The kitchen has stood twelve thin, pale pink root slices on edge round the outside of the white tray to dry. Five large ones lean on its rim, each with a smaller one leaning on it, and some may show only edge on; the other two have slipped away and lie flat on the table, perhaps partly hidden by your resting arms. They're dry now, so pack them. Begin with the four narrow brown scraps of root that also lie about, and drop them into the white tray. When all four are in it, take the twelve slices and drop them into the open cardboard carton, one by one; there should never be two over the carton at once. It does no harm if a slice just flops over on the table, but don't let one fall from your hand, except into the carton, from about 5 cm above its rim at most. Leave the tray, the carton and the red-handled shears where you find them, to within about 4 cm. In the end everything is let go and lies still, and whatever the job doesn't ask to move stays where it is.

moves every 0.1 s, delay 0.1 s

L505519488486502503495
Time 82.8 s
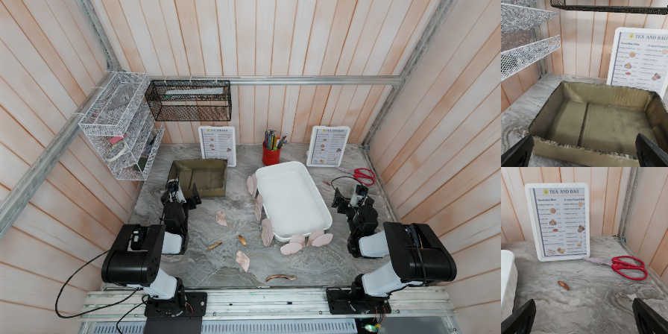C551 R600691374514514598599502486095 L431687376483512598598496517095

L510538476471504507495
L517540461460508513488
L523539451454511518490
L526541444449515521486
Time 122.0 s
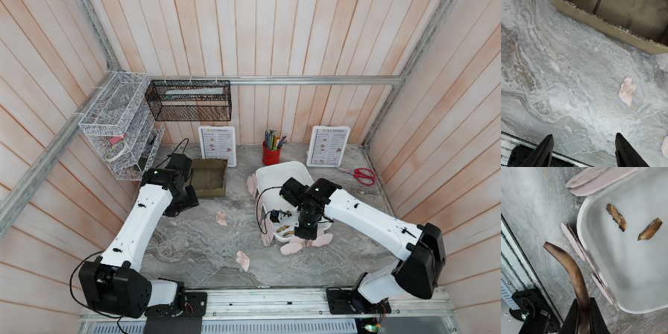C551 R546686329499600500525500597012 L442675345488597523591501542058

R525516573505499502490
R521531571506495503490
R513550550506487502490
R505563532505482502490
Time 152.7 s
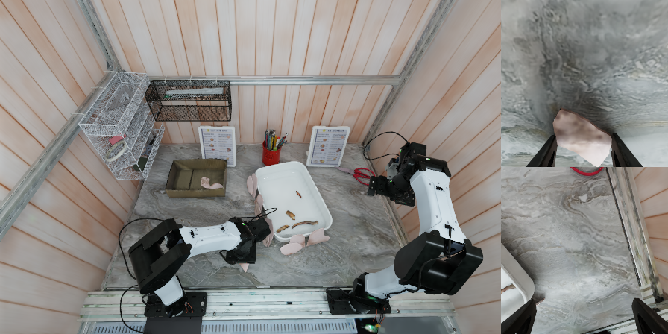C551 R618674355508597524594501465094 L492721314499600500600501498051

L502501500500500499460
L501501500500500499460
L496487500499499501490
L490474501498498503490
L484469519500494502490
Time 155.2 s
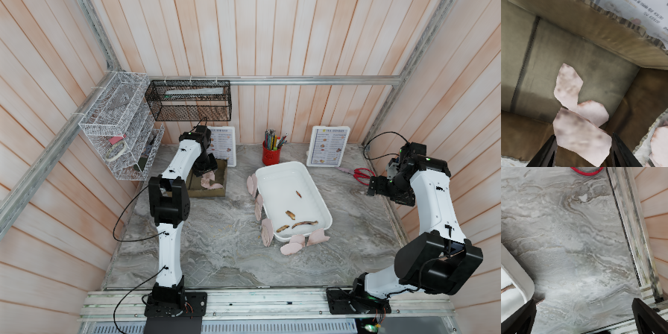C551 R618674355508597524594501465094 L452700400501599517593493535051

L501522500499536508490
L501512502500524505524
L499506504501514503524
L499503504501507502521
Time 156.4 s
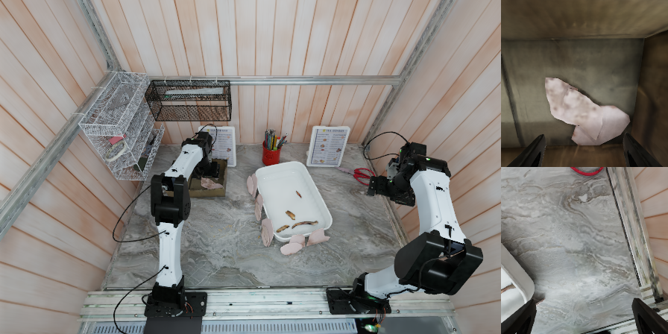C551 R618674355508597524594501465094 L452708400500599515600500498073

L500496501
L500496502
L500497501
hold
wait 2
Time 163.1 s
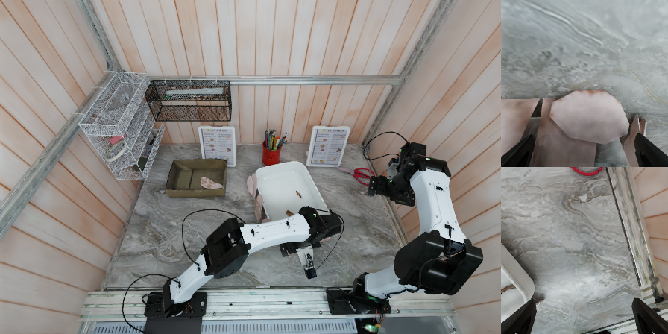C551 R618674355508597524594501465094 L540707323495599516403499475093

L500512497
L503505498
L503504498
L502504498
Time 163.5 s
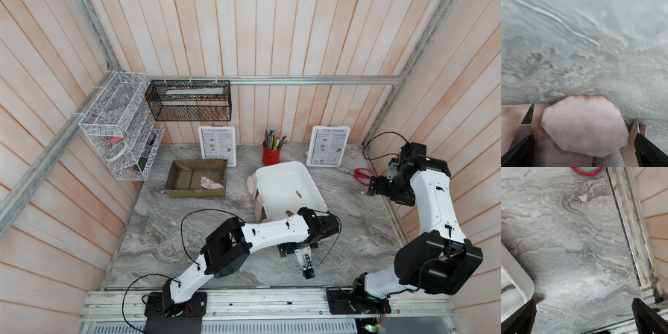C551 R618674355508597524594501465094 L539710323494599515403498475093

L502504498
L501503499
L501503499
L500503500
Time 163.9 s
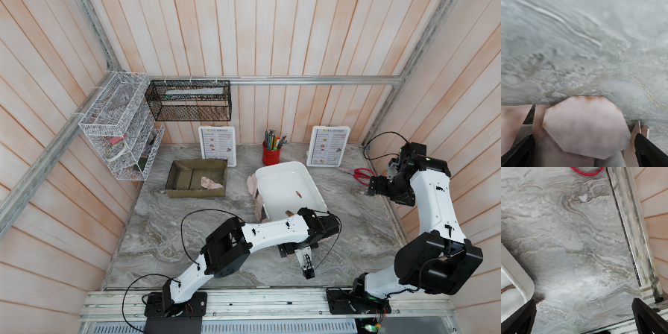C551 R618674355508597524594501465094 L540710323494599515403498475093

L499503500
L499502500
L499502500
hold
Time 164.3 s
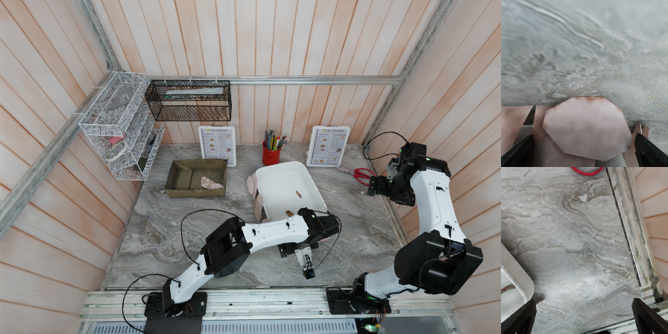C551 R618674355508597524594501465094 L540710323495599515403499475093

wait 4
L501505501
L502509501
L501513500
L500517499
L500517499
L500512500
L502508501
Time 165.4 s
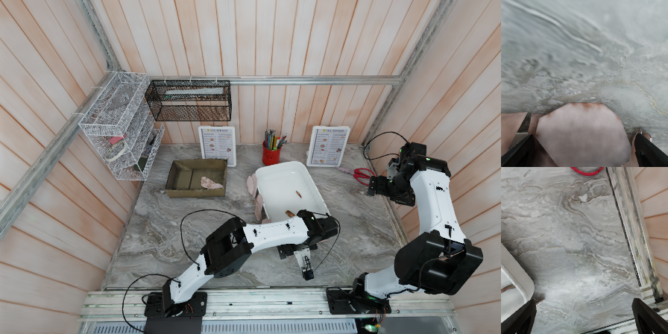C551 R618674355508597524594501465094 L539713323494599515403498474093

L501507501
L501507501
L500507500
L500507500
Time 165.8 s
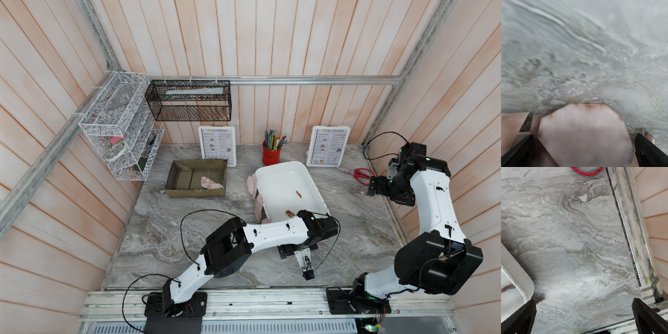C551 R618674355508597524594501465094 L540713323495599515403499474093

L500506500
L499505500
L499503500
hold
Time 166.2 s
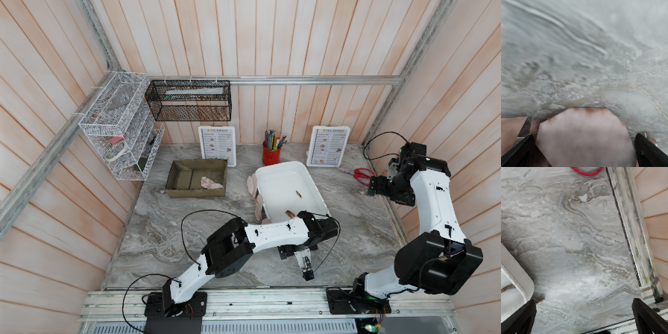C551 R618674355508597524594501465094 L540714323494599515403499474093

hold
hold
L500500500499500501480
L499500500499500501480
L500500500500500501486
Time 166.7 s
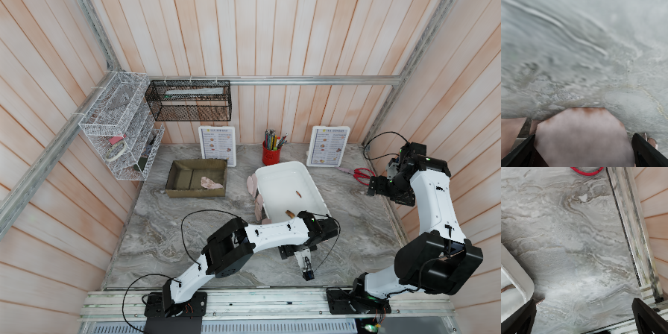C551 R618674355508597524594501465094 L540714323494599515403498474088

L500500500500500501486
L500500500500500501486
hold
hold
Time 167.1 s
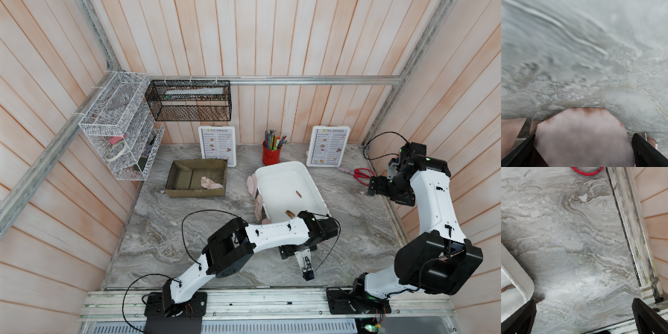C551 R618674355508597524594501465094 L540714323494599515403498474088

hold
hold
L496486492499501502490
L493471484498502504490
L494457486501502502490
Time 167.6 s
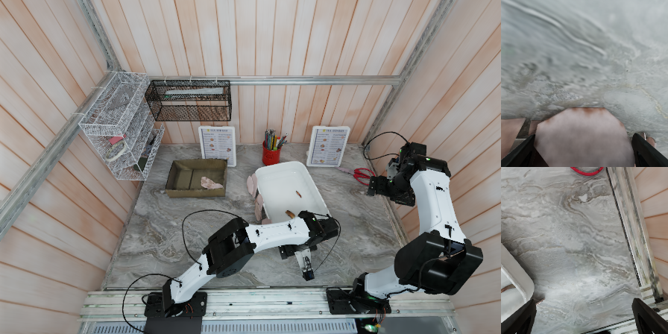C551 R618674355508597524594501465094 L539714323492599515403496475088

L498447490504502498490
L496435500507500492490
L494419509509498486490
L484417526510494481490
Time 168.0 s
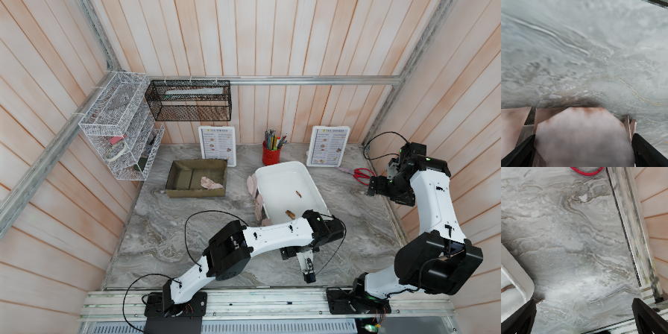C551 R618674355508597524594501465094 L538703320491598518403495477088

L476422539511490480490
L459446552509486485490
L451470557507484490490
L448486556505484494490
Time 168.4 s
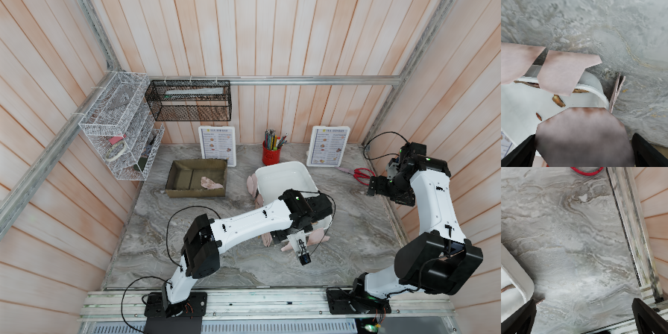C551 R618674355508597524594501465094 L530686332502597524407510466088

L450488554505485494490
L452484554507486493490
L451480554508486493490
L451478555508486493490
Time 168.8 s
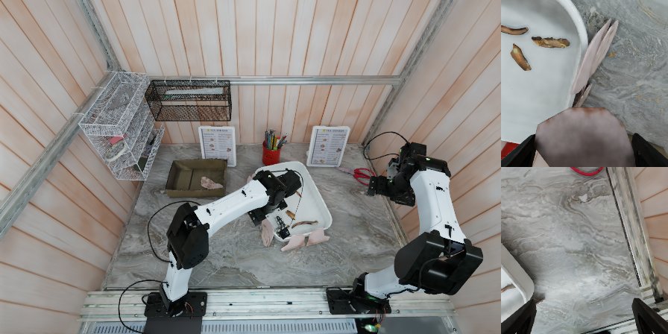C551 R618674355508597524594501465094 L511688349495597524415509448088

L452479556508486494490
L453481555507486493490
L455482554506487493490
L454484552505487494490
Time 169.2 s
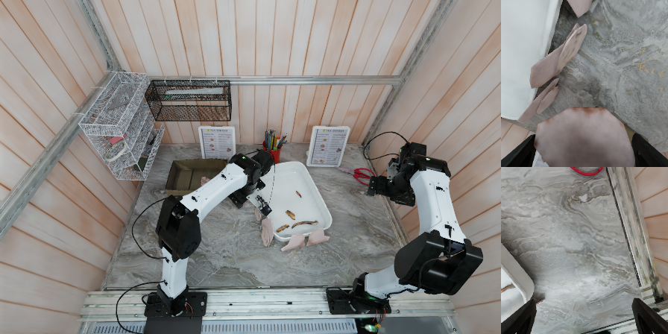C551 R618674355508597524594501465094 L493686366491596526427512432088

L452490548502487497490
L452494547501487497490
L452495547501487497490
L453500549502488497490
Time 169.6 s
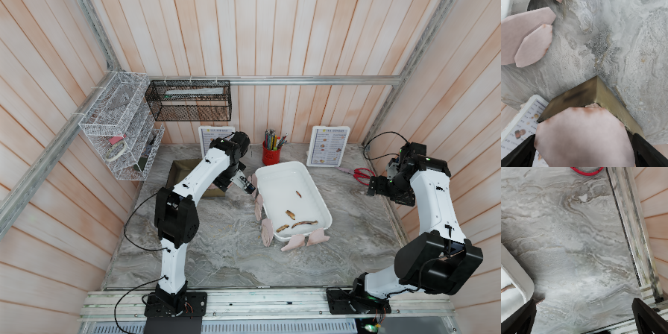C551 R618674355508597524594501465094 L475686384487596526441513420088

L454505550502488497490
L461519548502491497490
L468530547502493497490
L478533534500496497490
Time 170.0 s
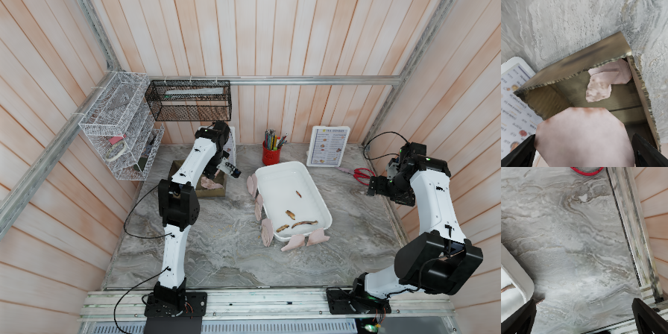C551 R618674355508597524594501465094 L459692400483596523454513412088

L487528528500498497490
L496510518502500497514
L501495512504502496507
L504487506504502496506
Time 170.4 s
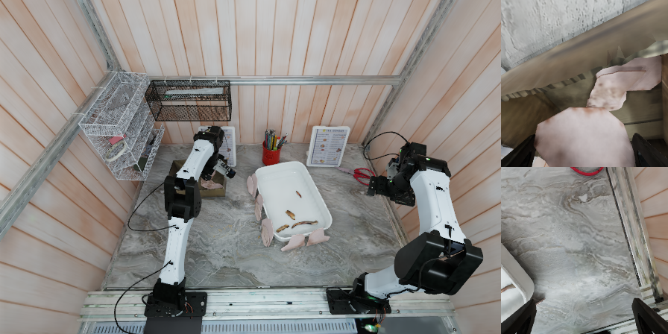C551 R618674355508597524594501465094 L453704407481597518458508410091

L503485506505502496500
L503485506505501497500
L503485506505501497500
L502485506505501497500
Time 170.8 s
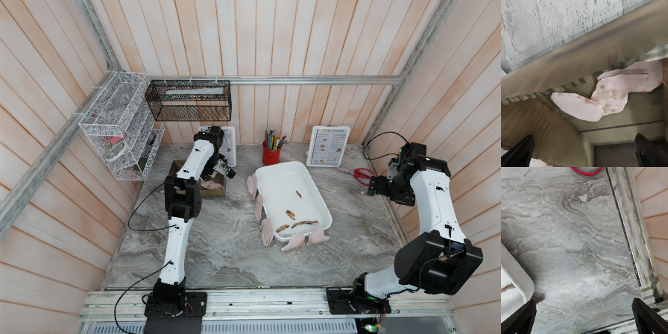C551 R618674355508597524594501465094 L454705407482597517457508410093

L502486505505501497500
L501486505505500498500
L500487503504500499500
L500492500
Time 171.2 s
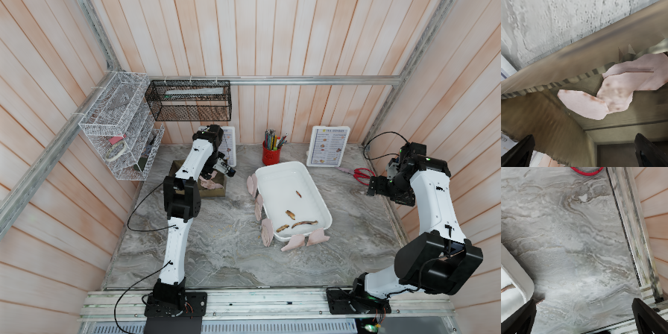C551 R618674355508597524594501465094 L454702408485597521457512411093

hold
L500504498
L500506497
L500505498
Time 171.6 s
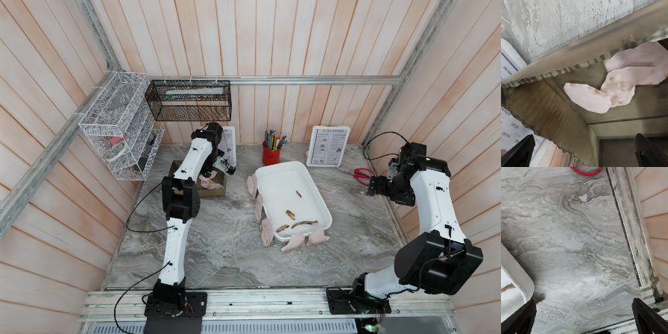C551 R618674355508597524594501465094 L454700409485596523457515411093

L500504498
L500503499
L500503499
L500502499
L500502499
L500502499
L500502500
L500502500
L500502500
L500502499
L500502500
L500502500
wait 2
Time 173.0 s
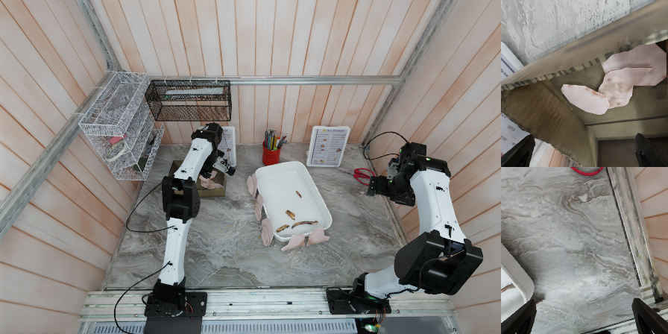C551 R618674355508597524594501465094 L454701408485596522457514411093

hold
hold
L500502501
L500503500
L500503500
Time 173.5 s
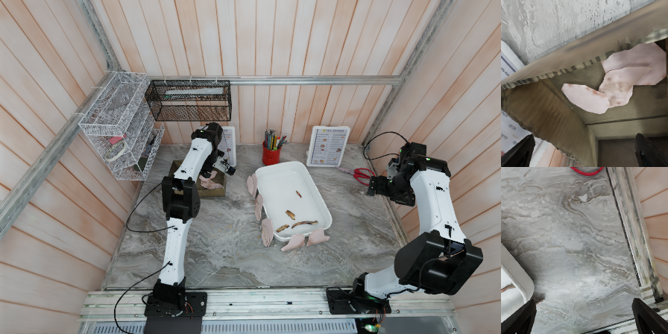C551 R618674355508597524594501465094 L454700408485596522457514411093

L500503500
L507490496500500499500
L514476493501500498500
L529473480505494493500
L544477467507488489500
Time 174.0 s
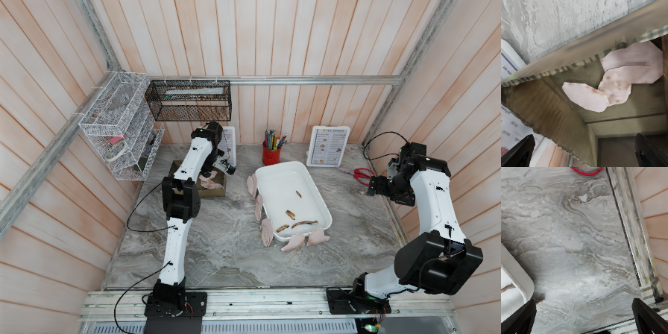C551 R618674355508597524594501465094 L456697408485596523458515410093

L553484448505484486500
L558474448509482483500
L557474450511480482500
L554480449509479482500
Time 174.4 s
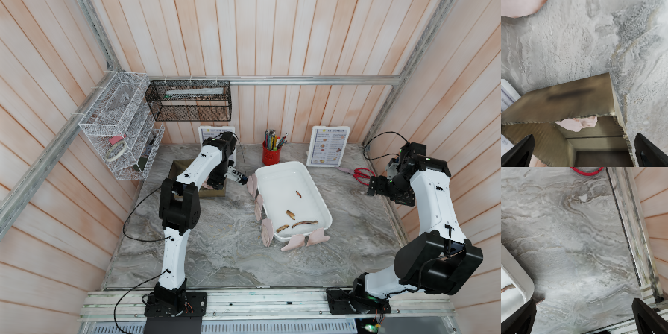C551 R618674355508597524594501465094 L469698389489598519468515406093

L553490447507480482500
L553496446505481482500
L553499445504481482500
L554497446504481482500
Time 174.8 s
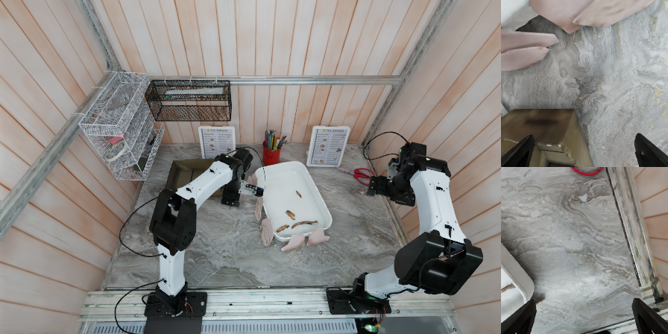C551 R618674355508597524594501465094 L485699370496598520484519403093

L554497447504481482500
L553497446503481482500
L550498447503481482500
L547498449504480483500
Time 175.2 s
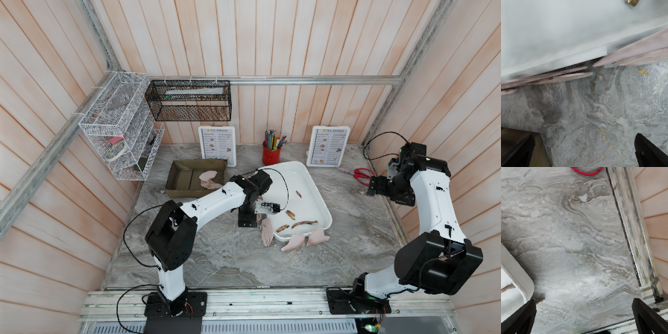C551 R618674355508597524594501465094 L500702350503598520497520402093

L535497457501482486500
L525496466498483489500
L512493483499486491500
L505492493500489493500
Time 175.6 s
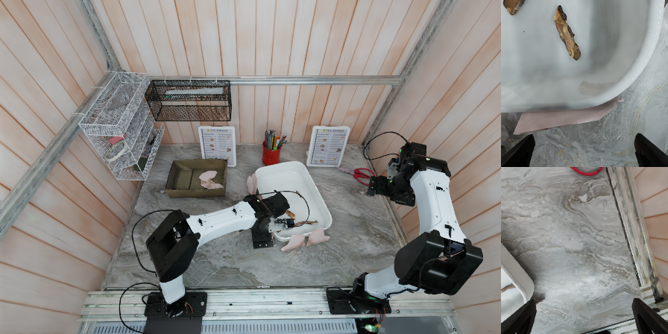C551 R618674355508597524594501465094 L511705335508598520510519402093

L502492497501493494500
L502491499501496494500
L501491499501497495500
L501491499501498495500
